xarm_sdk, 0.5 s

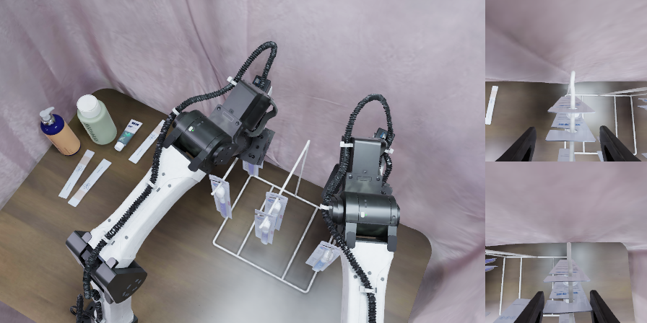R 438 -89 297, 57 -1 -82, -1 -100 1, 44. L 441 139 295, 57 1 -82, 1 -100 -1, 63. Camera 64 -43 1063, 38 20 -91, 46 -89 0
right.set_servo_cartesian([438.4, -89.0, 296.6, 179.6, -34.5, -0.3])
right.set_gripper_position(399)
left.set_servo_cartesian([440.7, 139.1, 295.5, -179.3, -34.5, -0.1])
left.set_gripper_position(572)

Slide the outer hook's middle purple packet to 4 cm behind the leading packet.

right.set_servo_cartesian([432.3, -87.6, 289.7, 179.6, -34.6, -0.3])
right.set_gripper_position(322)
left.set_servo_cartesian([442.2, 138.7, 296.1, -179.2, -34.9, -0.1])
left.set_gripper_position(571)
